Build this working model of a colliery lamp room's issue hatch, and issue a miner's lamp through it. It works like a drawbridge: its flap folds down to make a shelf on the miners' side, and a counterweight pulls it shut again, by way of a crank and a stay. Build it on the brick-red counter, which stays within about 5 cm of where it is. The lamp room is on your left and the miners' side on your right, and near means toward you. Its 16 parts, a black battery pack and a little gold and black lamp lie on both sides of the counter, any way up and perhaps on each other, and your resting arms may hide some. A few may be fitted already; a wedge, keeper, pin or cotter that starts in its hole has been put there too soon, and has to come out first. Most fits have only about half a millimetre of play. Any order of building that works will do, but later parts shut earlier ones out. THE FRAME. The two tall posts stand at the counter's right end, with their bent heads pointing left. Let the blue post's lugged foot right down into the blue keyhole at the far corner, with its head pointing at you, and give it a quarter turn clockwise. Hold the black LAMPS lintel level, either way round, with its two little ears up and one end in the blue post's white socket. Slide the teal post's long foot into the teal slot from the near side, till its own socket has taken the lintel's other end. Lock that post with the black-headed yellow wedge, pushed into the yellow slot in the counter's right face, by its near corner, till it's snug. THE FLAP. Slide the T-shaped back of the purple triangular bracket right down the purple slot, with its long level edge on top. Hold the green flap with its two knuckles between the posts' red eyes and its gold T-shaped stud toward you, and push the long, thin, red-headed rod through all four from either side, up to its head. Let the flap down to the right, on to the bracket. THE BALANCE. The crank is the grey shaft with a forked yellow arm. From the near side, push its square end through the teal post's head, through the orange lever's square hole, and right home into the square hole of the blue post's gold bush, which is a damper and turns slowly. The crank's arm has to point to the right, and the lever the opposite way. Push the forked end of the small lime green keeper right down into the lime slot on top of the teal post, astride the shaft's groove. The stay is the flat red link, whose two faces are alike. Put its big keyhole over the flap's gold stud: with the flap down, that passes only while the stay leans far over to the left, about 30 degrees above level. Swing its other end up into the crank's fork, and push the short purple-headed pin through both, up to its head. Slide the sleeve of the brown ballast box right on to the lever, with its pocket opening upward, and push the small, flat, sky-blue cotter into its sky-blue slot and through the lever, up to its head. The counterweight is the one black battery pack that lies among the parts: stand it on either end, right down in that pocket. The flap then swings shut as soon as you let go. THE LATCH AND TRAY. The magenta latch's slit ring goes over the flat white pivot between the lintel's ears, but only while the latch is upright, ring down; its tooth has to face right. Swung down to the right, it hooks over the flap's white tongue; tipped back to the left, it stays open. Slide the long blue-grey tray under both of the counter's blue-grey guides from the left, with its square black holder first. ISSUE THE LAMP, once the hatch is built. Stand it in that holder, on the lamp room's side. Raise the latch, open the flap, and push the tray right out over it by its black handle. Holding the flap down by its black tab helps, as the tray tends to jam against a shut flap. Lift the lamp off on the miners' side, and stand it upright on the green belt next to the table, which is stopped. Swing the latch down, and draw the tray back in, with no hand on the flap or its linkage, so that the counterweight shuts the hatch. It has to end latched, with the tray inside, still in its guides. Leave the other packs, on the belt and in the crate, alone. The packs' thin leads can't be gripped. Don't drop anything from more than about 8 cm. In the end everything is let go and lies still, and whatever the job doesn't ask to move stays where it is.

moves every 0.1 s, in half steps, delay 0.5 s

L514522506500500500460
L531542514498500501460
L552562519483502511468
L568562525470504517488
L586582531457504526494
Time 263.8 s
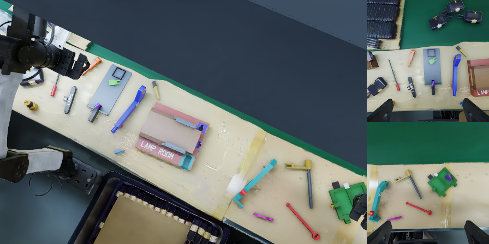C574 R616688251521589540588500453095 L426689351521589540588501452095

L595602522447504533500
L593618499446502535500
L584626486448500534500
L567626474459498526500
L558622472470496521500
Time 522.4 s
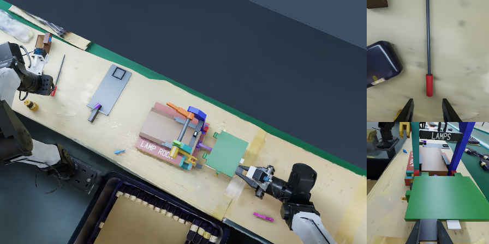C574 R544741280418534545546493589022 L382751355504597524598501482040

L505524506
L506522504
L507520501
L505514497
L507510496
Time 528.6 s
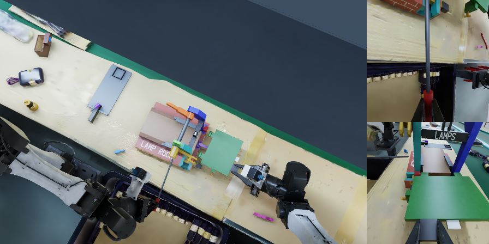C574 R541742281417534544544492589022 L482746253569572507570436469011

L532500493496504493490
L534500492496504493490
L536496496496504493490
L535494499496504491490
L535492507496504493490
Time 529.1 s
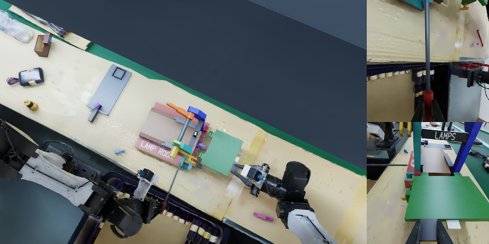C574 R541742281417534544544492589022 L487748251571570502568433471011

L535490516498504492490
L527490514501504493490
L519492506502504495490
L513494498503504496490
L511496499
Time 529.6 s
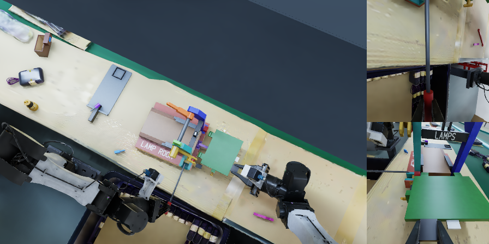C574 R541742281417534544544492589022 L490750251572570499567431473011

L510496502
L510496502
L510494502
L509494500
L507492501
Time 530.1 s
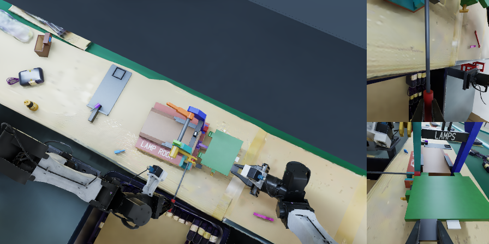C574 R541742281417534544544492589022 L492749253572569498566430473011

L506492499
L506492499
L506492499
L504494500
L503496501
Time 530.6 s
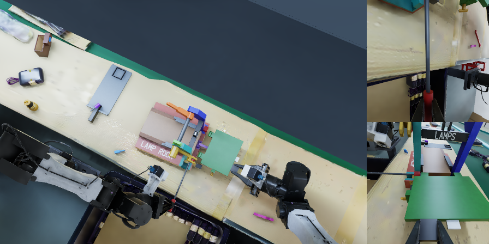C574 R541742281417534544544492589022 L493750253573569498565430471011

hold
hold
R496504502
R493508504
R491510504500502500490
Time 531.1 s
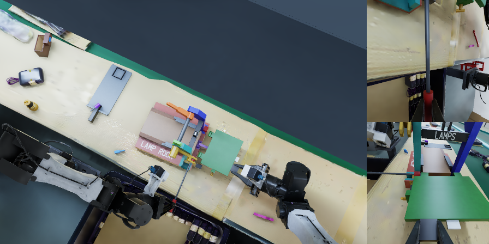C574 R541742281417534544544492589022 L494749253573568498565429471011

R487514504
R487518504
R489524505
R495522503497506499490
R497520499497506499490
R496516493
R495516485
R496516487
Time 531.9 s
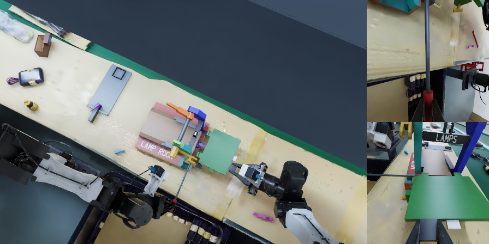C574 R538742282416533544543491590022 L494749253573568498565429472011

R497512490
R498508496496500500490
R499508498494498501490
R501508502492496502490
R500508504492494502490
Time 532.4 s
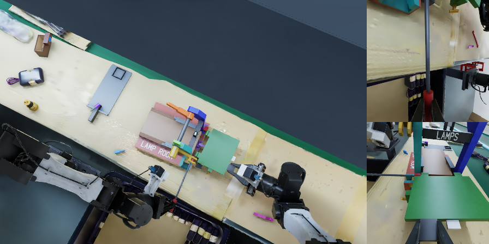C574 R538743281417533545544492589022 L494749253573568498565429472011

R499510503490492503490
R499514498488490503490
R501514497488490503490
R503514496488490503490
R500516496490492503490
